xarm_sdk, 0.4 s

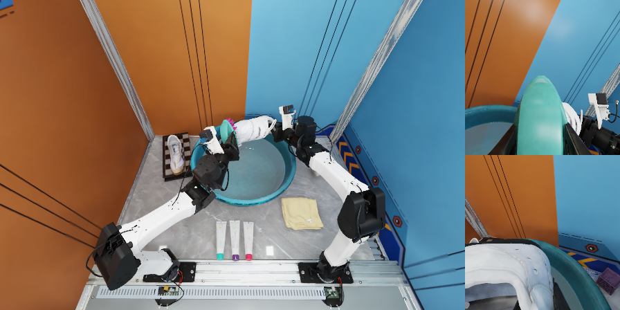R 520 -115 314, 84 50 -21, 48 -87 -15, 22. L 363 75 403, 96 -24 17, -29 -85 45, 43. Camera -124 57 882, 64 1 -77, 1 -100 0
right.set_servo_cartesian([520.4, -114.5, 314.4, -144.8, -74.8, -5.5])
right.set_gripper_position(193)
left.set_servo_cartesian([363.2, 75.5, 403.3, 68.7, -61.4, 95.1])
left.set_gripper_position(386)

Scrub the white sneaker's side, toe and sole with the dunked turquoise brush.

right.set_servo_cartesian([519.8, -113.7, 316.9, -142.3, -75.0, -7.4])
right.set_gripper_position(0)
left.set_servo_cartesian([346.3, 79.4, 362.8, 65.4, -60.7, 98.2])
left.set_gripper_position(0)
